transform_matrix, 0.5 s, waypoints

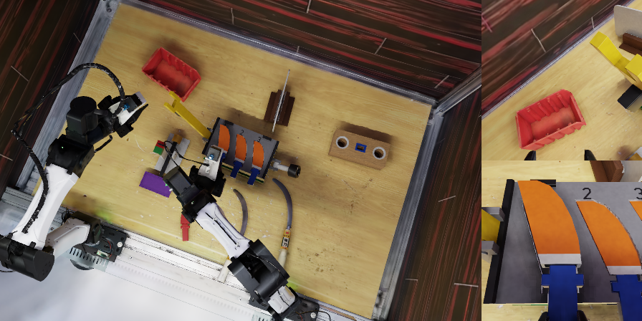R 308 16 108, 76 -6 -64, -6 -100 1, 18. L 366 240 296, 81 -36 -46, -53 -78 -33, 31. Camera 69 -144 1469, 20 7 -98, 33 -94 0
right matrix: 0.644 -0.061 0.763 0.308 -0.028 -0.998 -0.055 0.016 0.765 0.014 -0.644 0.108; gripper: 0.018
left matrix: 0.235 -0.534 0.812 0.366 -0.511 -0.779 -0.365 0.240 0.827 -0.329 -0.456 0.296; gripper: 0.031

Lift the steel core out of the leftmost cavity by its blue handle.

right matrix: 0.648 -0.040 0.761 0.307 -0.017 -0.999 -0.039 0.014 0.762 0.013 -0.648 0.109; gripper: 0.000
left matrix: 0.228 -0.553 0.801 0.362 -0.513 -0.768 -0.384 0.239 0.827 -0.324 -0.459 0.293; gripper: 0.036
